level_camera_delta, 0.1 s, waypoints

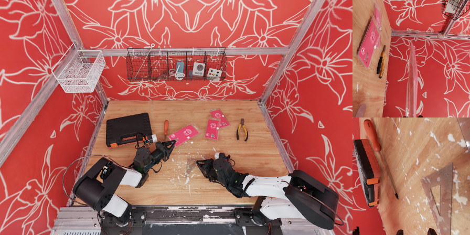R 113 811 360, -59 51 62, 35 86 -37, 22. L -20 721 432, 73 3 68, -1 -100 5, 9. Camera 875, -1 77 64, 100 1 0

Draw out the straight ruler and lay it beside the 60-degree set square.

R507444523508503506501 L498493501514497512496
